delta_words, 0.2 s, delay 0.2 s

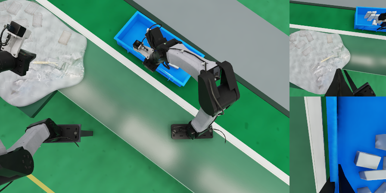R 99 814 339, -19 97 18, 58 -4 82, 4. L -334 608 262, 29 80 53, 88 -2 -47, 0. Camera 849, 9 97 20, 100 -10 0

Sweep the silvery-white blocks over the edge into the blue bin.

R left 22 down 6 away 19 tipaway 3 ccw 1 tipleft 5 close 4
